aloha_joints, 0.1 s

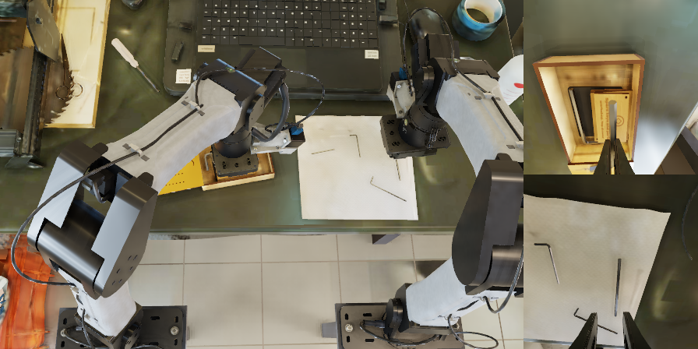R joints -4 99 66 -58 0 -10, 296 -247 29, -2 0 -100, 11 -99 -1, 25. L joints -34 106 77 -61 0 47, 276 46 37, -1 2 -100, -99 -16 1, 5. Camera -7 23 823, 31 -3 -95, -2 -100 3
[-0.593, 1.854, 1.336, -1.072, -0.009, 0.816, 0.05, -0.062, 1.732, 1.149, -1.004, -0.004, -0.171, 0.27]

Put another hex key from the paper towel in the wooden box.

[-0.597, 1.851, 1.333, -1.072, -0.003, 0.813, 0.00, -0.065, 1.720, 1.147, -1.004, 0.003, -0.164, 0.27]
